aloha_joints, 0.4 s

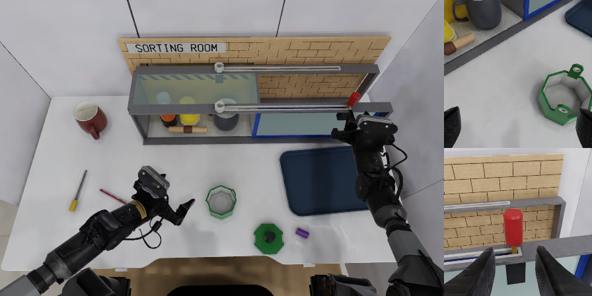R joints -6 76 -41 1 -20 -1, 408 -361 242, 97 -13 -20, -13 -99 0, 33. L joints -39 59 -32 0 16 1, 232 116 162, 58 -50 -64, -65 -76 1, 98. Camera 2 2 868, 45 -1 -89, 0 -100 1
[-0.688, 1.025, -0.561, 0.005, 0.287, 0.021, 0.98, -0.106, 1.335, -0.718, 0.009, -0.342, -0.015, 0.33]

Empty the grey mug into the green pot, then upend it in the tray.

[-0.712, 1.126, -0.618, -0.076, 0.161, 0.053, 1.00, -0.104, 1.335, -0.717, 0.009, -0.339, -0.011, 0.32]
